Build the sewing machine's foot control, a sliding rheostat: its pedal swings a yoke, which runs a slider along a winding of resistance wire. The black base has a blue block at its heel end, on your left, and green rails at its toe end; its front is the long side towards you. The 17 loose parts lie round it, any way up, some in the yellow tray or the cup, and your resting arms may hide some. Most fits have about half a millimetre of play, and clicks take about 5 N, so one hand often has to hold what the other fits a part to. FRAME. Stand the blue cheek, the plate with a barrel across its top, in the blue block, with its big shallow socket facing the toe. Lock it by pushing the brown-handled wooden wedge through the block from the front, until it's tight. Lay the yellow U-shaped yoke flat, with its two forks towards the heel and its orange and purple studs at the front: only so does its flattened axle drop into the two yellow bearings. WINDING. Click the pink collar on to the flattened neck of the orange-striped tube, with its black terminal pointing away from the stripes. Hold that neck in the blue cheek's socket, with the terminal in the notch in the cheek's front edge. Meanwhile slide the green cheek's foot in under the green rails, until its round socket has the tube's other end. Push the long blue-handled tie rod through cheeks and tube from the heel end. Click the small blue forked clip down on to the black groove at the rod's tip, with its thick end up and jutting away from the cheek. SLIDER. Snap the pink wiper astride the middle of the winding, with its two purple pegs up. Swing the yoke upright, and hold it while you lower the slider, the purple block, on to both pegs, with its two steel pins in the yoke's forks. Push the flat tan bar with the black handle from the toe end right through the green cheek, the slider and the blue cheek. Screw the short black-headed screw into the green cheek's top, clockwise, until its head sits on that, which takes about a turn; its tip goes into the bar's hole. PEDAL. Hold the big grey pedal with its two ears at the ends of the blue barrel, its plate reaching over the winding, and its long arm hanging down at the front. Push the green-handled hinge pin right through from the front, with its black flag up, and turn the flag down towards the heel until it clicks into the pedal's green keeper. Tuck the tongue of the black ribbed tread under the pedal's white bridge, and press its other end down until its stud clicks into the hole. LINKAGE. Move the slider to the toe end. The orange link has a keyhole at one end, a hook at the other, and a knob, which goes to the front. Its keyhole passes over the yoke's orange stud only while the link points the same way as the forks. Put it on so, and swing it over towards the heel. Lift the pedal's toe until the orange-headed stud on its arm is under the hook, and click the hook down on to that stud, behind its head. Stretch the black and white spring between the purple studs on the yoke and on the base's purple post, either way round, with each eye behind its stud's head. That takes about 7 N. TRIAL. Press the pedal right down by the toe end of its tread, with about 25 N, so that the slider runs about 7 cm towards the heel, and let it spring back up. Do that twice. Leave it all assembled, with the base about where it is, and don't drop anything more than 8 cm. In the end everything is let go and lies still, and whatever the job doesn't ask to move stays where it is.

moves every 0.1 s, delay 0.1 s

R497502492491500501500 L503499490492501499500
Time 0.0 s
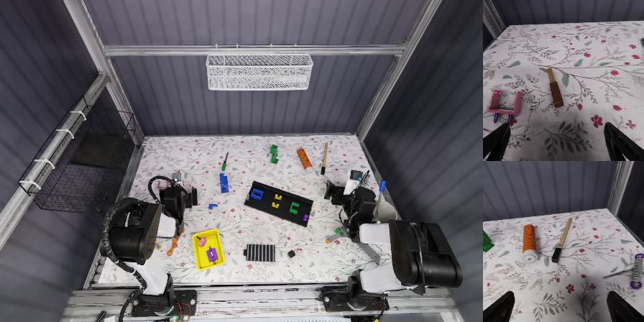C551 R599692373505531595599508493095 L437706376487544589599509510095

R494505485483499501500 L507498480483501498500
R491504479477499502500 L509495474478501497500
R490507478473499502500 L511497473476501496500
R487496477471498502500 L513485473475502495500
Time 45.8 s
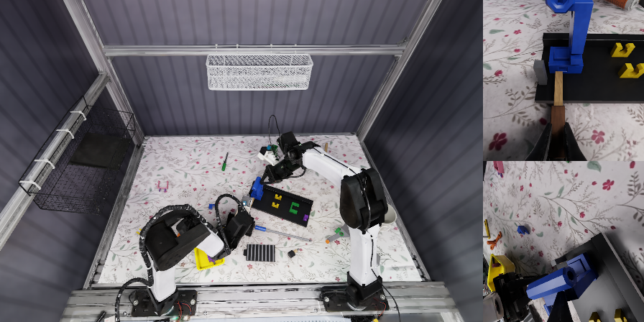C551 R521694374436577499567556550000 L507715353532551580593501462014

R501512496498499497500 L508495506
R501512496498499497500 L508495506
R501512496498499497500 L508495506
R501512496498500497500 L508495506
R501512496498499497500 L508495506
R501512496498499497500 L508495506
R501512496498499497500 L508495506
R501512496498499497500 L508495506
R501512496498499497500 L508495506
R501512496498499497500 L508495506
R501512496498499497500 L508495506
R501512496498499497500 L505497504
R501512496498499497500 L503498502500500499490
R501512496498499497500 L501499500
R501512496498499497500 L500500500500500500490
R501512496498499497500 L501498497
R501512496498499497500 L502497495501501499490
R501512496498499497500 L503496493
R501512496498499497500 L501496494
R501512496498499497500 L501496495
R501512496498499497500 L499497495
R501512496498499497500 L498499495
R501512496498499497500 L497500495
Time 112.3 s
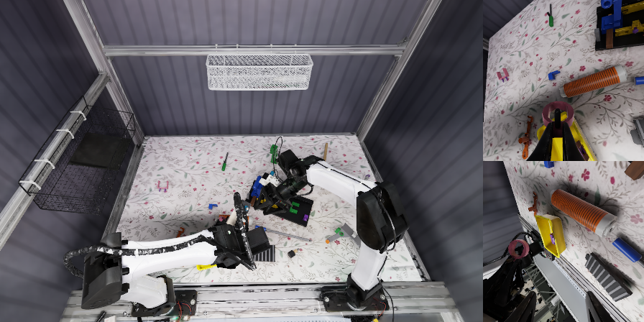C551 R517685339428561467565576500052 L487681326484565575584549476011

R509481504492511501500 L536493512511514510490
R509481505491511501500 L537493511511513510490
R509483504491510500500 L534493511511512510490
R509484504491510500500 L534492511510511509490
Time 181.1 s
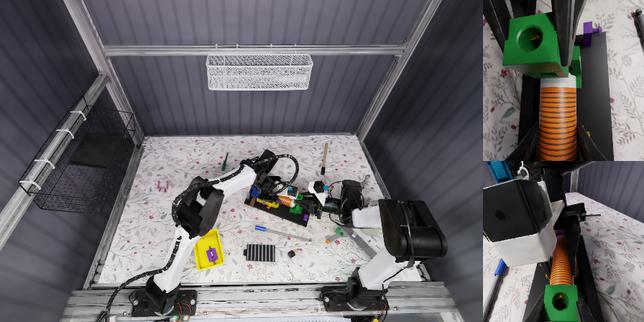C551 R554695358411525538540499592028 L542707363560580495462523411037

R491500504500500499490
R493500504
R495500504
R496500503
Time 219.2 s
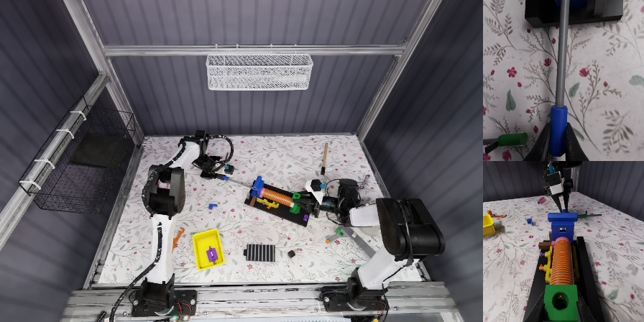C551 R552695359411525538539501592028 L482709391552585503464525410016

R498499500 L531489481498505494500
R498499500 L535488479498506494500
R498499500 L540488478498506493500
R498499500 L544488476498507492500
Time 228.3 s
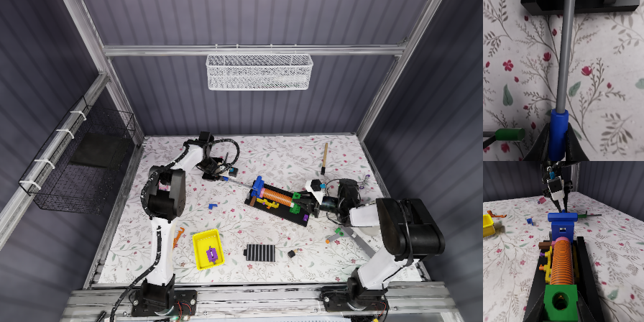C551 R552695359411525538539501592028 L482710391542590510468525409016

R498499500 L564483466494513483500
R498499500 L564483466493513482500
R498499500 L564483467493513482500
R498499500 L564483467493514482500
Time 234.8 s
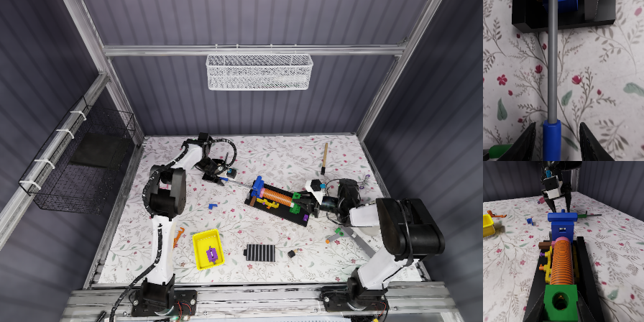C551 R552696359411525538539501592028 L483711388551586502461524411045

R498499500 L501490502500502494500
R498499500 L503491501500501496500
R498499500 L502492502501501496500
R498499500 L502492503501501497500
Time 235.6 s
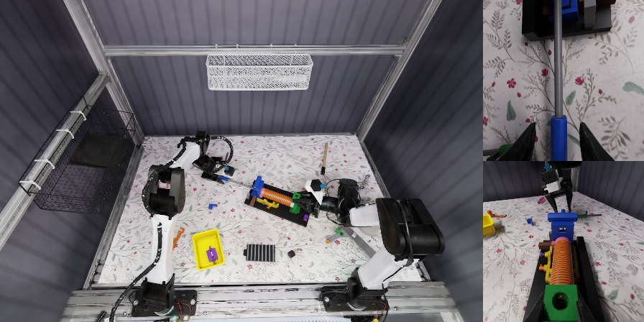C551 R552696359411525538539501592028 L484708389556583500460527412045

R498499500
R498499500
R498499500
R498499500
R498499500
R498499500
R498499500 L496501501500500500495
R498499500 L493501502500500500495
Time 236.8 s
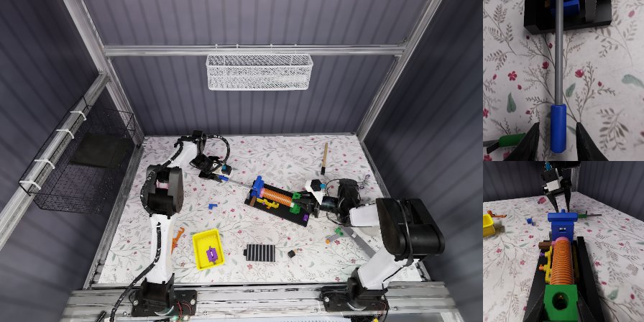C551 R552696359411525538539501592028 L481708390556583501462527411037

R498499500 L496502502500501500495
R498499500 L498502500500501500495
R498499500 L500501498
R498499500 L501501498
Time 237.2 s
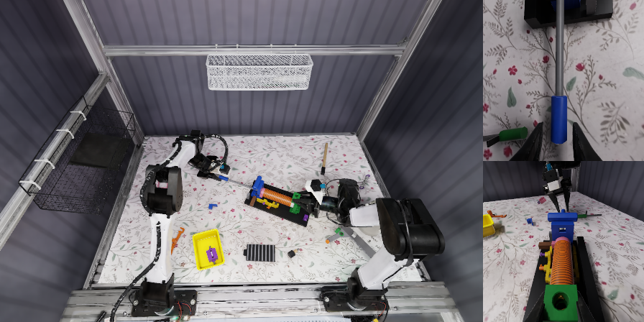C551 R552696359411525538539501592028 L479708391556583501462527411031

R498499500 L501501498499501500495
R498499500 L501501498499501500495
R498499500 L501501499500501500495
R498499500 L501501499500500500495
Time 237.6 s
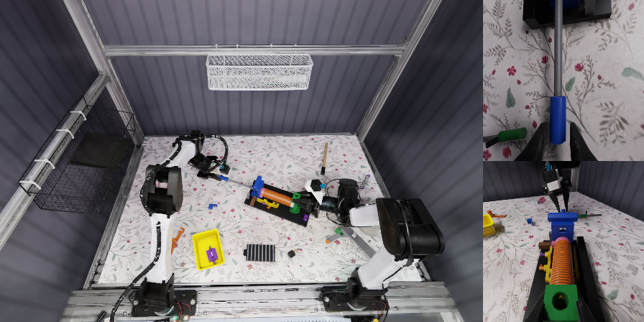C551 R552696359411525538539501592028 L479708391556583500462526412025

R498499500 L501500500500500500495
R498499500 L501500500500500500495
R498499500 L501500500500500500495
R498499500 L501500500500500500495
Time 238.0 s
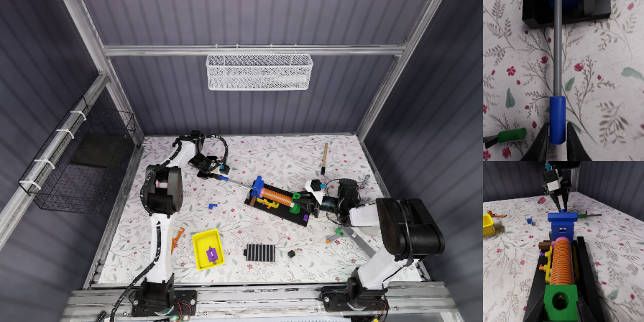C551 R552696359411525538539501592028 L479708391556583500461526412018

R498499500 L500500500500500500495
R498499500 L500500500500500500495
R498499500 L500500500500500500495
R498499500 L500500500500500500495
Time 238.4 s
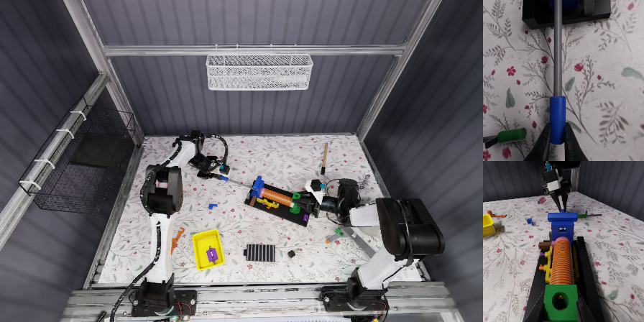C551 R552696359411525538539501592028 L479708391556583500461526412015

R498499500 L500500500500500500508
R498499500
R498499500
R498499500
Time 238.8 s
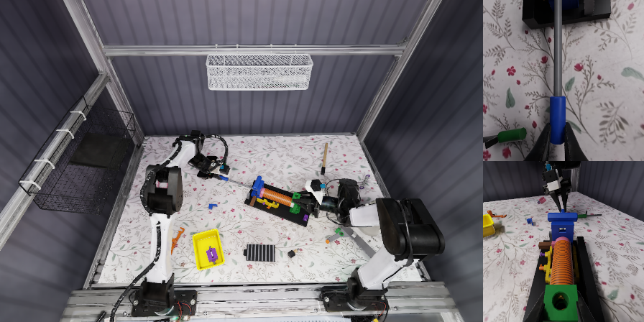C551 R552696359411525538539501592028 L479708391556583500461526412015

R498499500
R498499500
R498499500
R498499500
R498499500
R498499500
R498499500
R498499500
R498499500
R498499500 L500498500501500501500
R498499500 L501494499501500503500
R498499500 L500495499501500503500
R498499500 L499495500501500503500
R498499500 L501494499501500502500
R498499500 L504494497500500501500
R498499500 L507494496
R498499500 L509493495
R498499500 L513494494
R498499500 L516493492
R498499500 L519493490500501500500
R498499500 L522493489
R498499500 L525493488
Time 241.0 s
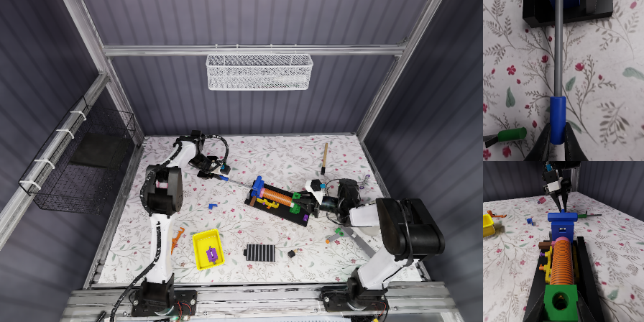C551 R552696359411525538539501592028 L479709391555584501462526411015

R498499500 L527493486
R498499500 L528492486499502498500
R498499500 L531492484498503497500
R498499500 L533492482497504496500
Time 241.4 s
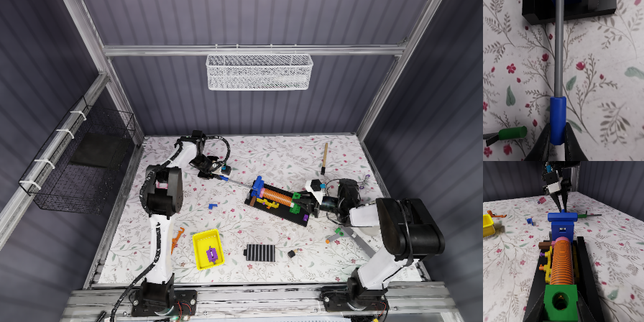C551 R552696359411525538539501592028 L479709391553585503463527411015

R498499500 L535492481497504495500
R498499500 L534492481497504495500
R498499500 L534492481496504495500
R498499500 L534492481496505494500
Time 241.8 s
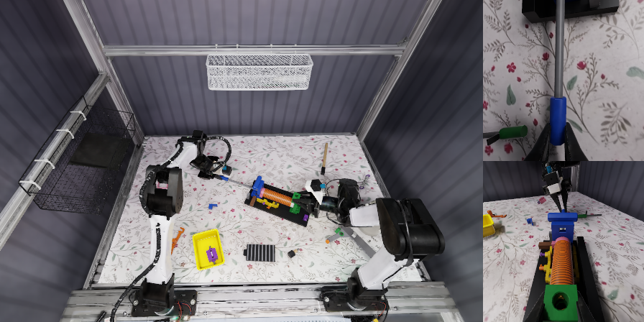C551 R552696359411525538539501592028 L479709391551586505463527411015

R498499500 L534492480496505494500
R498499500 L534492480496505494500
R498499500 L534492480496505494500
R498499500 L534492480496505494500
R498499500 L534492481496505494500
R498499500 L534492480496505494500
R498499500 L534492480496505494500
R498499500 L534492480496505494500
R498499500 L534492480496505493500
R498499500 L534492480496505493500
R498499500 L534492480496505493500
R498499500 L534492480496505493500
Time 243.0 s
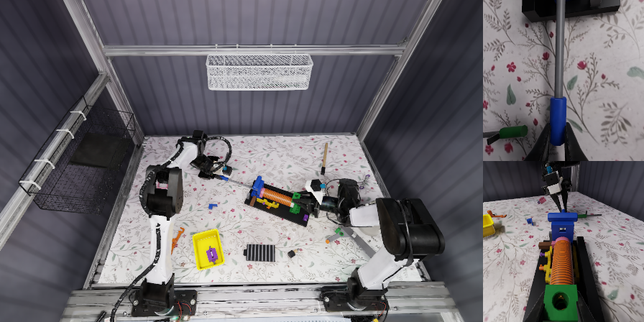C551 R552696359411525538539501592028 L479709391551586505463527411015

R498499500 L500500500500500500500
R498499500
R498499500 L502500499
L502500499
R498499500 L500498498499501499500
R498499500 L499497497498502498500
R498499500 L497496497497503497500
R498499500 L497496497496503497500
R498499500 L497496498497503496500
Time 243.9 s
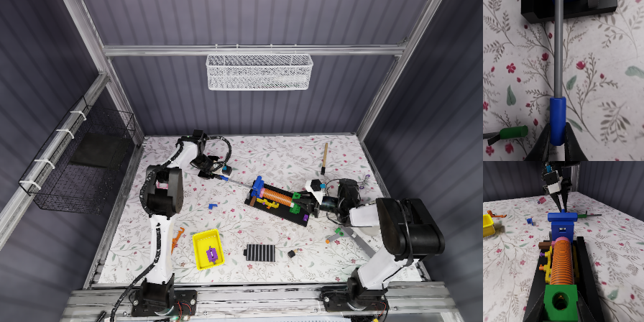C551 R552696359411525538539501592028 L479708391551586504461527412015

R498499500 L495495500498502496500
R498499500 L495495500499501497500
R498499500 L495495500
R498499500 L498496499
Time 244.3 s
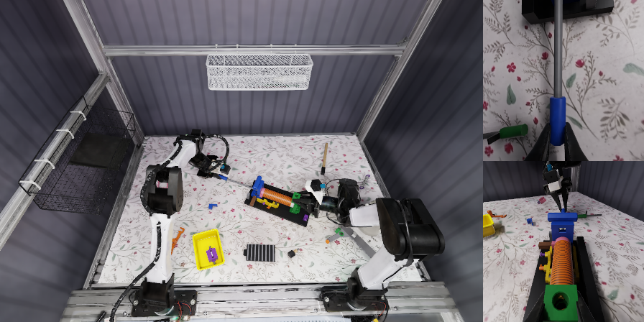C551 R552696359411525538539501592028 L478708391553585502461526412015

R498499500 L500496499
R498499500 L500496499
R498499500 L500496499
R498499500 L500496499
R498499500 L500497498
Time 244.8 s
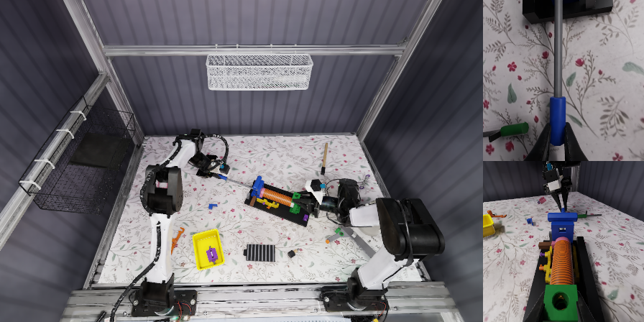C551 R552696359411525538539501592028 L478708391553585502461526412015

R498499500 L500498498
R498499500
R498499500
R498499500
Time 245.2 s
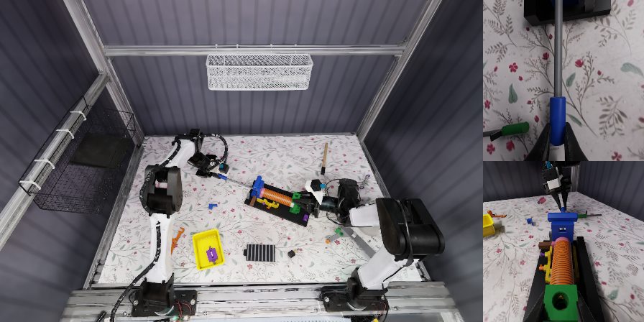C551 R552696359411525538539501592028 L478707391554584501461526412015

R498499500
R498499500
R498499500
R498499500 L503499499
R498499500 L504499498
R498499500 L506498497
R498499500 L507498497
R498499500 L510498495
R498499500 L512498494
R498499500 L510497496
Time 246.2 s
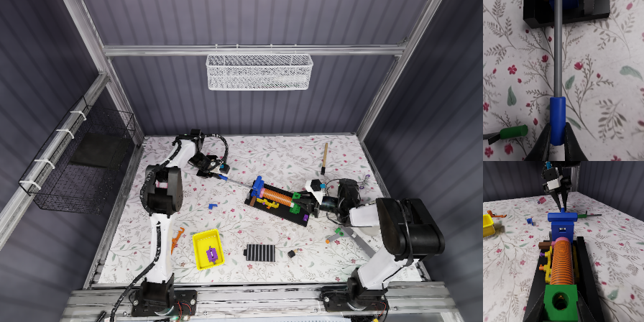C551 R552696359411525538539501592028 L479708390555584500461526411015

R498499500 L509494496
R498499500 L512494494
R498499500 L512493493
R498499500 L512494494
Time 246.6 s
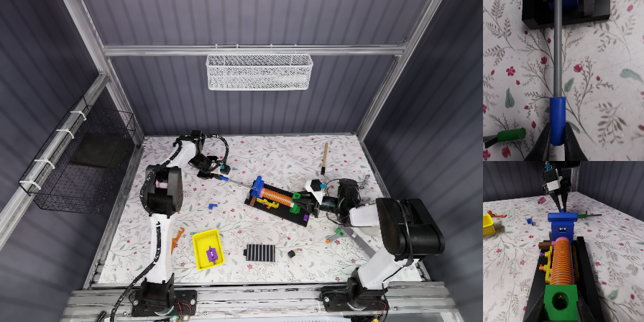C551 R552696359411525538539501592028 L479708390555583501462526411015

R498499500 L512494494
R498499500 L509494495
R498499500 L507494496
R498499500 L507494496
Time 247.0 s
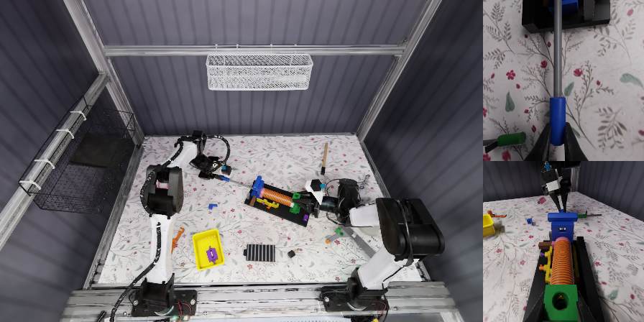C551 R552696359411525538539501592028 L481708389555583501462526411015

R498499500 L507494496
R498499500 L503496498
L497497501
R498499500 L494498502
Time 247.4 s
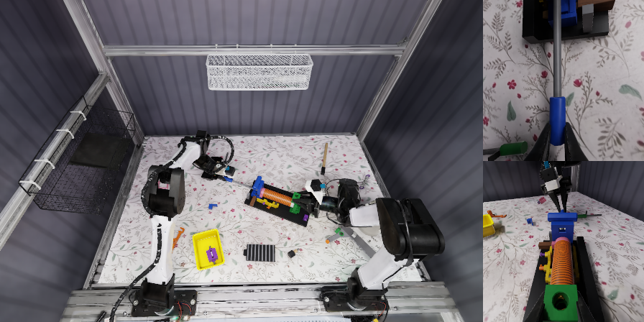C551 R552696359411525538539501592028 L484707388555584500461526412015

R498499500 L494498502
R498499500 L494498502
R498499500 L496499501
R498499500 L497499501
R498499500 L497499501
R498499500 L497499501
R498499500 L497499501
R498499500 L497499501
R498499500 L497499501
R498499500 L497499501
R498499500 L498499501
R498499500 L498499501
R498499500 L498499501
R498499500 L502499500
R498499500 L507498499
R498499500 L511498497
R498499500 L516499495
R498499500 L520499494
L522499493
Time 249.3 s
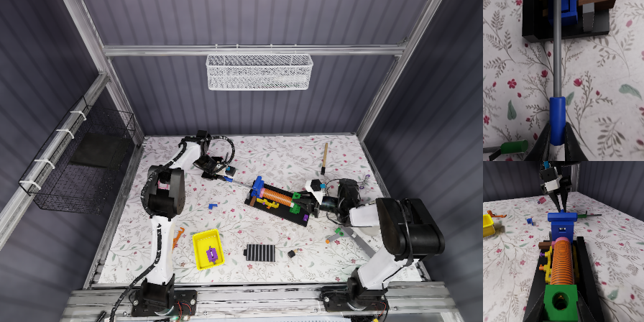C551 R552696359411525538539501592028 L484707388553585502461526412015

R498499500 L527499491
R498499500 L533498489499501496500
R498499500 L539499486498502495500
R498499500 L544499484498502494500
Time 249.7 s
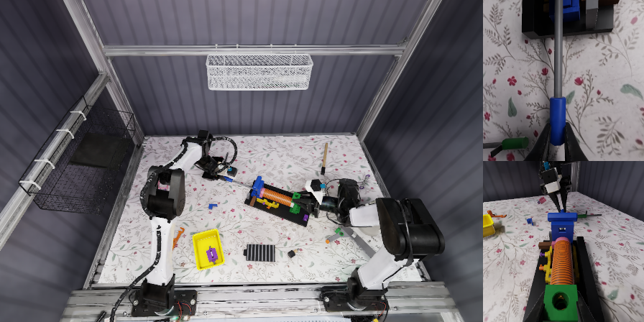C551 R552696359411525538539501592028 L484707388549587505462526411015

R498499500 L550499481497503492500
R498499500 L556498479496504491500
R498499500 L560498476495504489500
R498499500 L559498477495504489500
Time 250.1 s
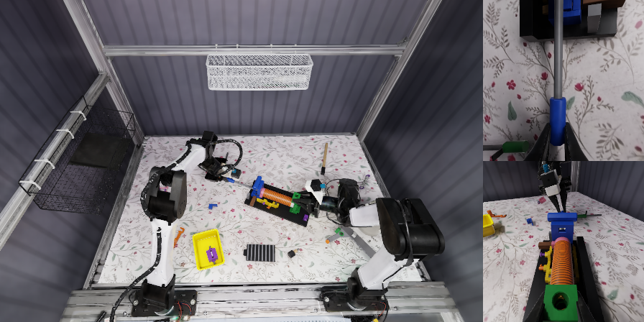C551 R552696359411525538539501592028 L488707386546589506462526411015

R498499500 L551498480496503489500
R498499500 L544498483496503490500
R498499500 L541498484497503491500
R498499500 L540498485497503491500
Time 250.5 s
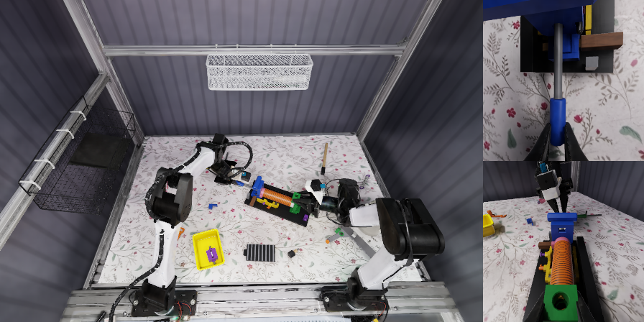C551 R552696359411525538539501592028 L497707382548588504462525411015

R498499500 L538498485497503491500
R498499500 L536498486498503491500
R498499500 L534498487498503492500
R498499500 L533499487498503492500
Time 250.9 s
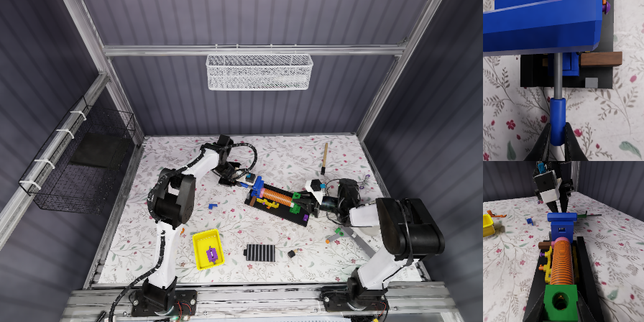C551 R552696359411525538539501592028 L501707381548587504462525411015

L533499487497504492500
R498499500 L533499486497504492500
R498499500 L530499488498504492500
R498499500 L529499488498504492500
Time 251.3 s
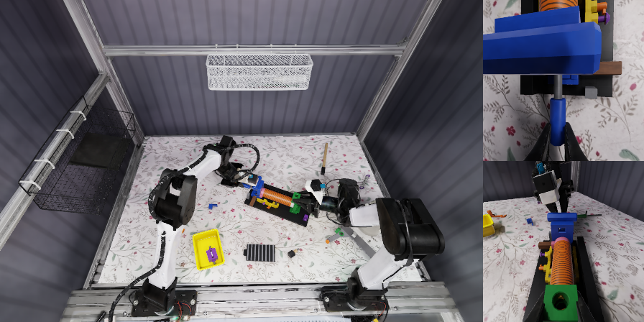C551 R552696359411525538539501592028 L503707380549587504462525411015

R498499500 L528499489498504492500
R498499500 L525499490498503493500
L523499491498503493500
R498499500 L523499491498503493500
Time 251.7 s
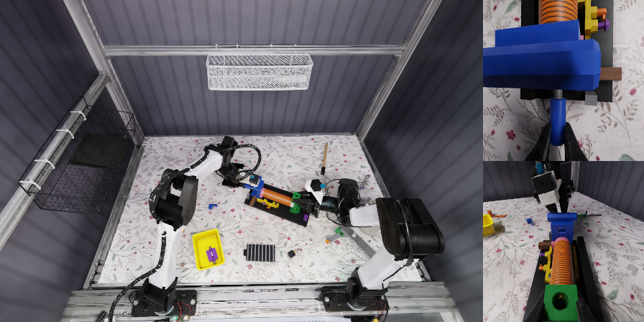C551 R552696359411525538539501592028 L505707379549587504462525411015

L521499492498503493500
L514499494498503494500
L508499497498502495500
R498499500 L506499498498502496500
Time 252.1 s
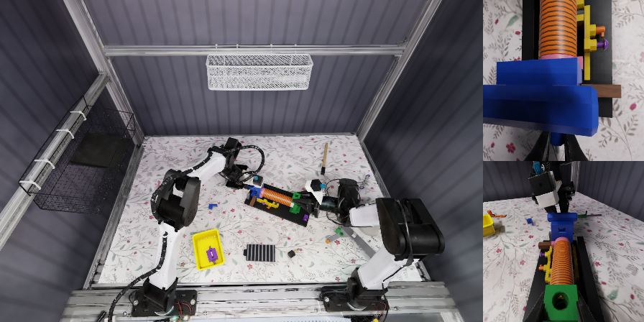C551 R552696359411525538539501592028 L509707377551586503461526411015

R498499500 L506499497498502496500
R498499500 L506499497498502496500
R498499500 L505499498499502496500
R498499500 L505499497499502497500
R498499500 L505499497499502497500
